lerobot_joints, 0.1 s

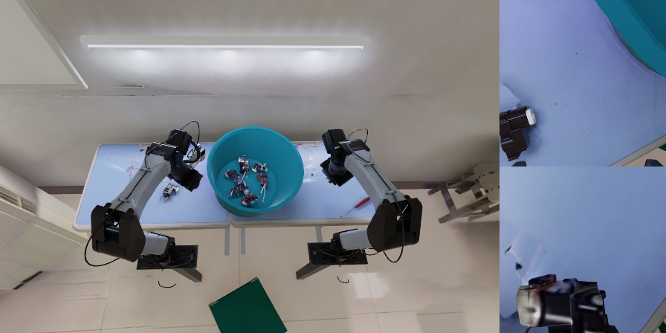R joints 10 80 63 -68 14 68, 250 -305 132, 13 -21 -97, -85 -53 0, 24. L joints -16 78 63 -66 3 18, 243 233 137, 13 -10 -99, -56 -83 0, 72. Camera -175 41 991, 49 -3 -87, -2 -100 2
{"right_j1.pos": 10.3, "right_j2.pos": 79.8, "right_j3.pos": 62.8, "right_j4.pos": -67.8, "right_j5.pos": 13.6, "right_j6.pos": 67.6, "right_grip.pos": 26, "left_j1.pos": -15.9, "left_j2.pos": 78.1, "left_j3.pos": 62.9, "left_j4.pos": -65.9, "left_j5.pos": 3.0, "left_j6.pos": 18.1, "left_grip.pos": 78}

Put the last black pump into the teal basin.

{"right_j1.pos": 10.3, "right_j2.pos": 79.8, "right_j3.pos": 62.8, "right_j4.pos": -67.8, "right_j5.pos": 13.6, "right_j6.pos": 67.6, "right_grip.pos": 0, "left_j1.pos": -6.0, "left_j2.pos": 73.7, "left_j3.pos": 57.0, "left_j4.pos": -63.1, "left_j5.pos": 5.3, "left_j6.pos": 25.3, "left_grip.pos": 78}
